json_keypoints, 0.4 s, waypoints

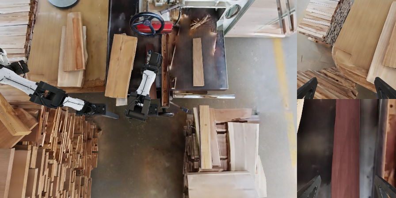R 279 -230 80, 42 3 -91, 6 -100 0, 90. L 202 526 260, 47 34 -82, 39 -91 -15, 95. Camera -112 -217 1087, 17 0 -98, 1 -100 0
{"right": {"points": [228.4, -233.6, 188.4, 276.0, -175.3, 79.9, 282.6, -285.5, 79.7]}, "left": {"points": [146.3, 486.0, 357.9, 224.7, 474.1, 251.1, 180.3, 578.3, 268.4]}}

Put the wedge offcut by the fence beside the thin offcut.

{"right": {"points": [229.0, -233.0, 124.6, 275.2, -174.3, 15.7, 281.9, -284.2, 15.0]}, "left": {"points": [146.2, 486.0, 357.8, 224.8, 474.0, 251.2, 180.4, 578.2, 268.3]}}
